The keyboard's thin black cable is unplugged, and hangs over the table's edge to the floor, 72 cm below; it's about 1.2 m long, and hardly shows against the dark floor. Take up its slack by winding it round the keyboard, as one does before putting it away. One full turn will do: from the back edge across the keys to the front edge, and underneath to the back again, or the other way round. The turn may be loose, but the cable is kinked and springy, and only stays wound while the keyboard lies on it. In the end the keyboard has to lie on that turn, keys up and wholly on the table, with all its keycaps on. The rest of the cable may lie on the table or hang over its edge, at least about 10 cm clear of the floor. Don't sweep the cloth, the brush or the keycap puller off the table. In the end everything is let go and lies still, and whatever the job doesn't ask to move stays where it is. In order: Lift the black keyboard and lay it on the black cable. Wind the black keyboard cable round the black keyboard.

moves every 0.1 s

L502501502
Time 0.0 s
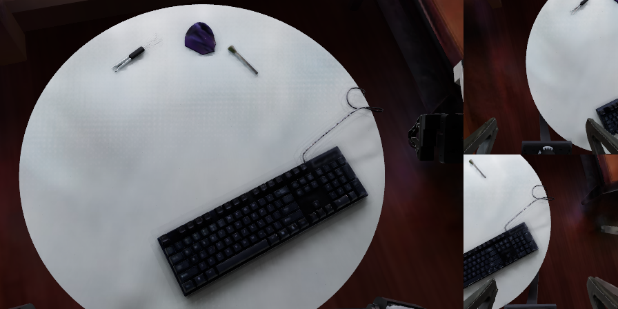C567 R587637318501588547600498502093 L411640313501590544600496505093

L507502509500503500500
L515505519500506500500
L526508532500510500500
L538510544501513501500
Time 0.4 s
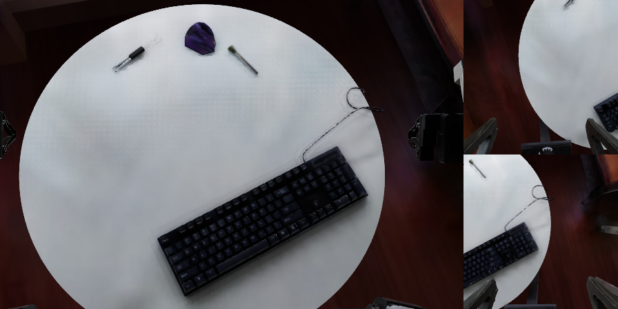C567 R587637318501588547600498502093 L417644318506592540600496495093

L551510552504515501500
L565511557506517501500
L579514556507519500500
L594518553507520500500
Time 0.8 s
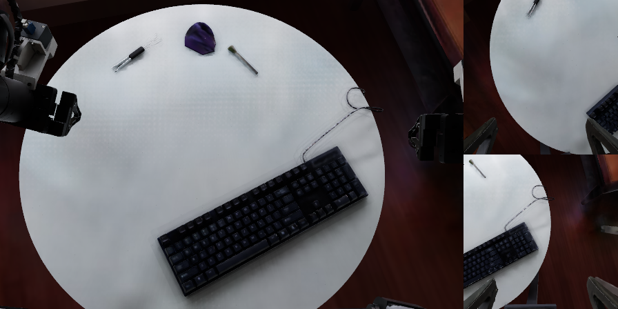C567 R587637318501588547600498502093 L440651332514592536596496471093

L608524544507521499500
L621528532507521499500
L629532517507522498500
L635535501507521497500
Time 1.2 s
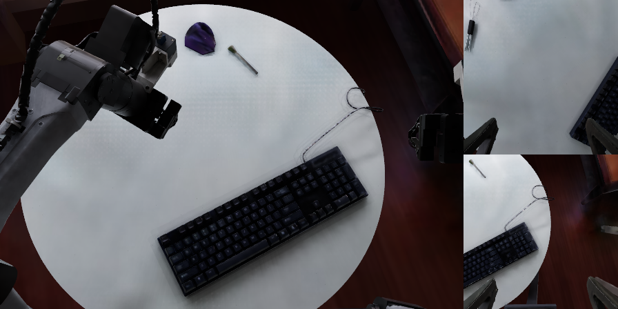C567 R587637318501588547600498502093 L480665338523592530583498444093

L635538485507521496500
L630539470507520495500
L622539458507518495500
L611538450506516495500
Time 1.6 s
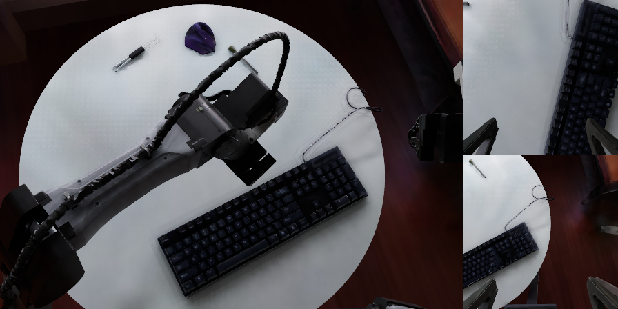C567 R587637318501588547600498502093 L522681323531592524564499423093

L598535446506514494500
L583531447505512494500
L565525453504509494500
L551517465504506494500
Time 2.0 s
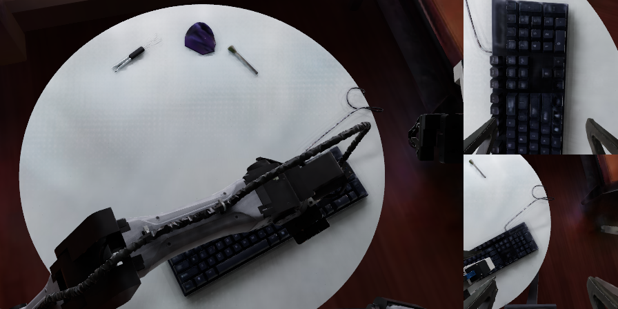C567 R587637318501588547600498502093 L547694302536591519548500412093

L535509481503503494500
L521501497503499495500
L513497507503497496500
L510496509503497496500
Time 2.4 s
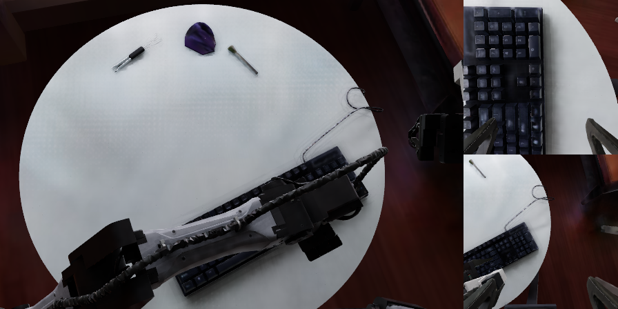C567 R587637318501588547600498502093 L552696297538590519545500411093

L509497507502498497500
L507499506501498498500
L506499506501498498500
L505500505
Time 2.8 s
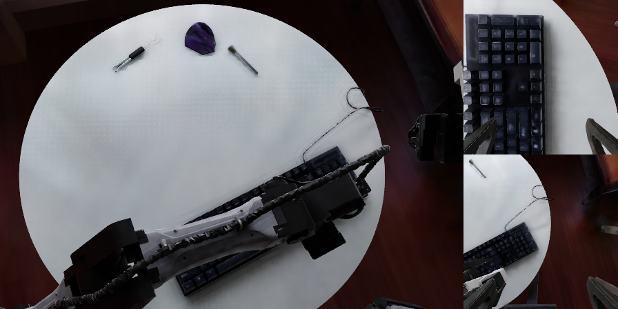C567 R587637318501588547600498502093 L553695298540590520546500411093

L503500504
L502500503
L501499502
hold
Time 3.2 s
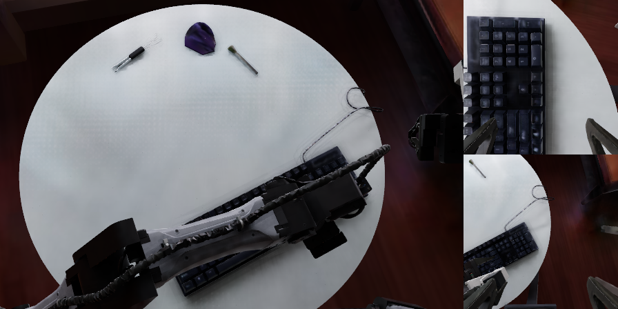C567 R587637318501588547600498502093 L554696299540589521547500412093

hold
L502508504497500506478
L505516507494500513478
L503524507492501515468
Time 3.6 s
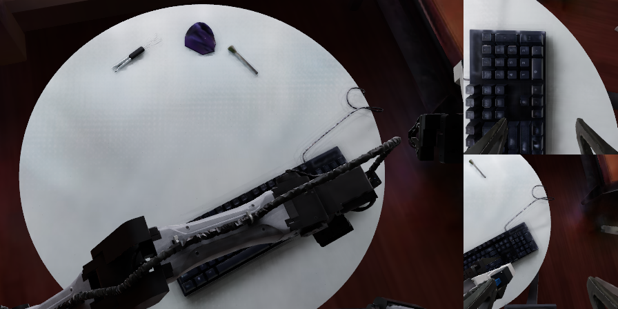C567 R587637318501588547600498502093 L558695301540589521547500412072

L491534500491501518480
L478535492491502517489
L480529489493502512500
L483524488495502508500
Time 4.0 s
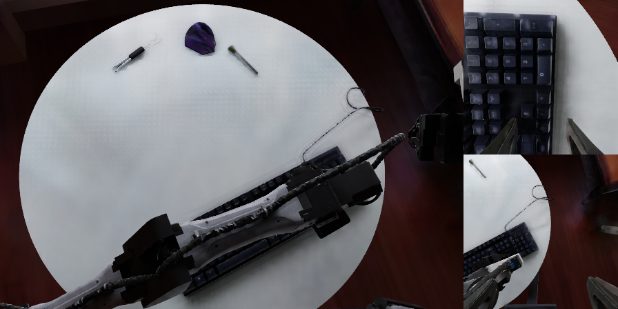C567 R587637318501588547600498502093 L558705303529594517549501413052

L488522490496502506500
L494516493497502502500
L499511495
L498510494
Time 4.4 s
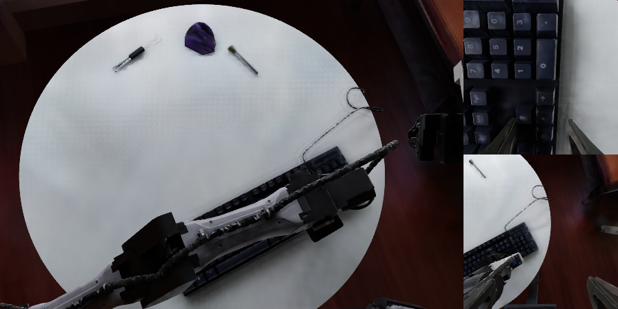C567 R587637318501588547600498502093 L556710303526595516549502413052

L497508494498502501500
L497508494498502501500
L497508494498502501500
L497508494498502501500
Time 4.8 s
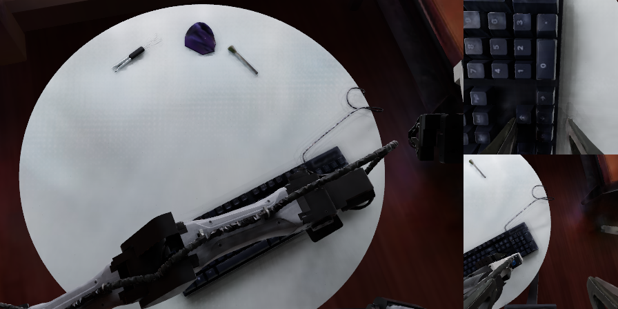C567 R587637318501588547600498502093 L556710303526595516549502413052

L497508494498502501500
L497508494498502501500
L497508494498503501500
L497508494498503501460
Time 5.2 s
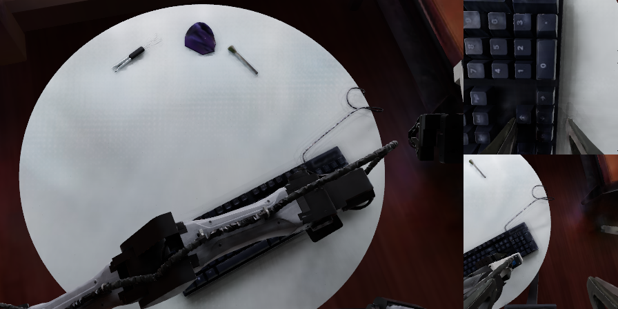C567 R587637318501588547600498502093 L556710303526595517549502413043

L497508494497502501460
L498507491496503501466
L495507493497502503483
L495508493497502503484
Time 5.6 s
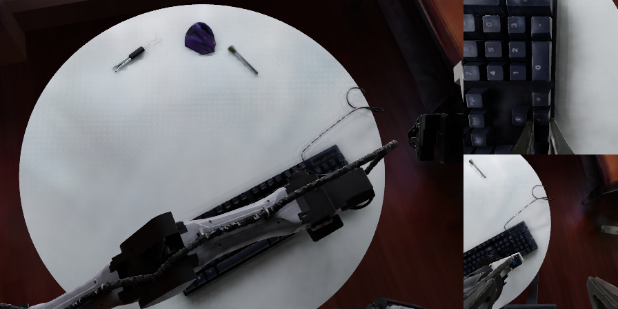C567 R587637318501588547600498502093 L557710303528595517548501413017

L495507493497502503484
R501512508498507502500 L493497493501502502490
R501524516496515504500 L491486495504502501490
R502535525494522506493 L487479495506502500490
R503539530494526506493 L483471497508503500490
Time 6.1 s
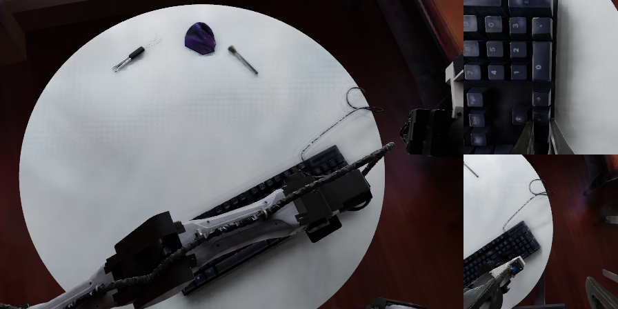C567 R587644321502591540600502491089 L556710303529594518549502413017

R505525524498521504500 L485472498507503501490
R505524524499522504500 L481467502507503500490
R505525525498524504500 L479462505508503498490
R504521521498519503500 L481463504508503497490
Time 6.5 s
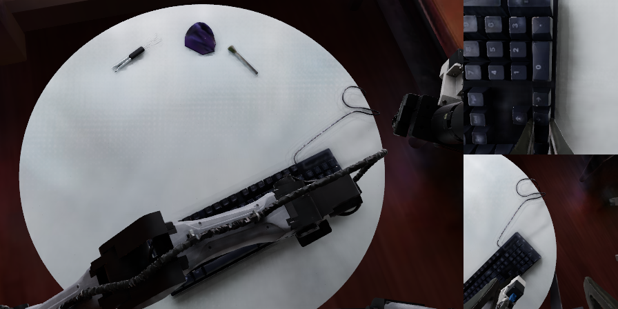C567 R588653328506593535596505471087 L550710301527594518546504411017

R503528522496520504493 L477459508508504495490
R504529523497523504493 L473455514508505493490
R503533526496525504493 L464452518508506491490
R503536527495526505500 L461450521508506490490
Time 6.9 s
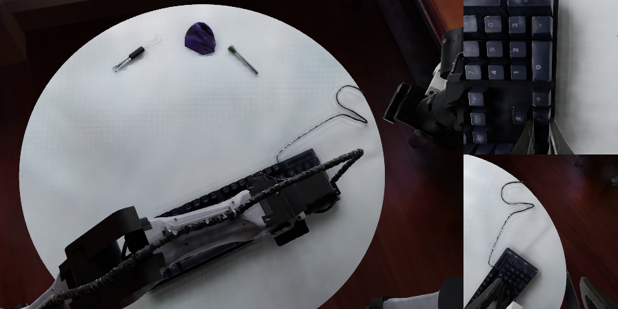C567 R588662335508596528587507452079 L538708302527595518544504410017

R503527520497521503500 L475451518509506490490
R504522520498521503500 L480452515509508489490
R503519521499521503500 L479455513509509488490
R503518521499519502500 L478459510508509489490
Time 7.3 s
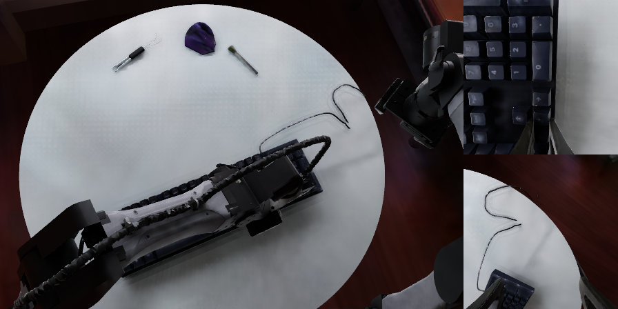C567 R589672340508598520576507436078 L528704305532593518540504408017

R502522522498520503492 L471460514507508490490
R502522522498521503492 L471460518508508490490
R502518521498519502500 L475461515508508490490
R502522522497520503500 L472462514508509491490
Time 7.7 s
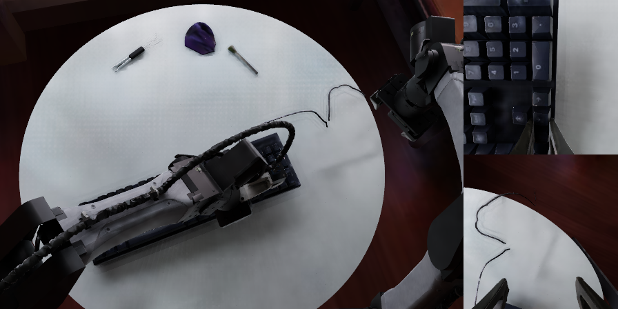C567 R590679346508599515563507423070 L516702308536592516536502407017

R502524522497521503500 L471463513508510491490
R501521519497518502500 L475465512508509491490
R501526519496520503493 L471466513509509492490
R501528521495522504493 L469467513509510492490
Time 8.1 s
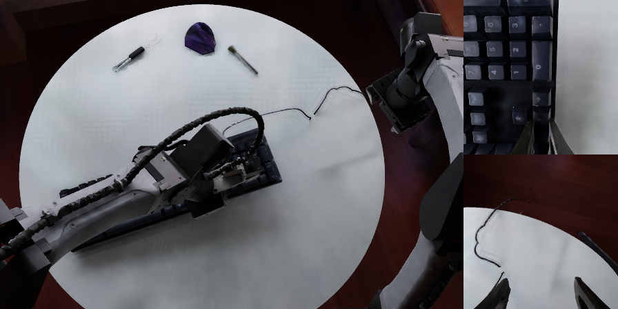C567 R591687353507599510548505412066 L505699311540591513531500405017

R500523517496518504500 L476469510509509493490
R500526514495519504500 L476470511509508493490
R499524510494518504500 L478472509508508494490
R500522513495518504500 L477473508507507495490
